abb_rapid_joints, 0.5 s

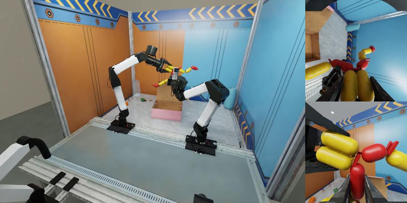R joints 61 71 39 59 35 -13, 257 -28 385, 85 38 37, 42 -90 -4, 25. L joints -47 80 105 -48 13 -75, 241 -3 444, 45 -81 -38, 4 -40 91, 53. Camera -828 -270 634, 86 33 -39, 36 -93 0
T_ROB_R: MoveAbsJ [61.3,71.4,39.3,58.6,34.6,-12.7], vmax, fine, tool0;
T_ROB_R: g_MoveTo 25.2;
T_ROB_L: MoveAbsJ [-46.8,79.8,104.7,-47.6,13.2,-75.1], vmax, fine, tool0;
T_ROB_L: g_MoveTo 52.6;

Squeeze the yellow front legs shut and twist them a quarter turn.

T_ROB_R: MoveAbsJ [61.5,71.5,39.3,58.3,34.6,-13.0], vmax, fine, tool0;
T_ROB_R: g_MoveTo 0.0;
T_ROB_L: MoveAbsJ [-47.4,82.6,109.6,-53.8,11.6,-74.2], vmax, fine, tool0;
T_ROB_L: g_MoveTo 11.5;
